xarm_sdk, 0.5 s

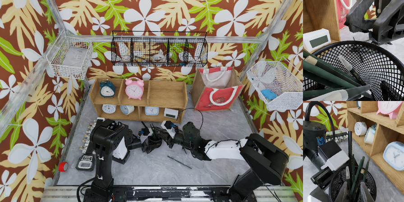R 274 46 129, 46 84 -30, 88 -48 0, 20. L 282 66 47, 34 -92 -19, -94 -35 1, 83. Camera -124 97 872, 64 -1 -77, 0 -100 1
right.set_servo_cartesian([274.2, 46.2, 129.4, -179.5, -72.8, 60.8])
right.set_gripper_position(179)
left.set_servo_cartesian([281.7, 65.7, 46.5, 176.1, -79.0, -65.8])
left.set_gripper_position(754)

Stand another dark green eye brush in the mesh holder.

right.set_servo_cartesian([227.5, -2.3, 127.4, -187.0, -51.8, 75.7])
right.set_gripper_position(275)
left.set_servo_cartesian([281.8, 65.7, 46.5, 176.1, -78.9, -65.7])
left.set_gripper_position(703)
